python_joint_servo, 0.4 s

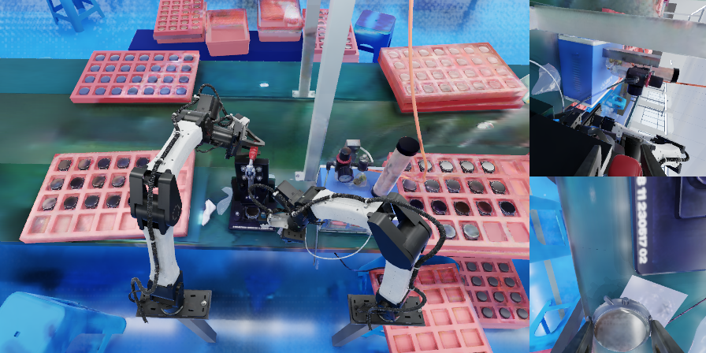R joints 50 104 65 -41 -5 -34, 220 -29 34, 4 19 -98, 99 -10 2, 48. L joints -11 114 104 -58 69 -33, 391 72 262, -5 -95 -32, 14 -33 94, 33. Camera -196 35 978, 56 2 -83, 3 -100 0
right.servo_j([0.866, 1.823, 1.142, -0.714, -0.089, -0.599])
right.gripper.move(0.048)
left.servo_j([-0.193, 1.988, 1.823, -1.008, 1.211, -0.576])
left.gripper.move(0.033)

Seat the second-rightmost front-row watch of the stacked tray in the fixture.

right.servo_j([0.868, 1.869, 1.152, -0.718, -0.087, -0.598])
right.gripper.move(0.072)
left.servo_j([-0.177, 2.015, 1.827, -1.052, 1.167, -0.561])
left.gripper.move(0.031)
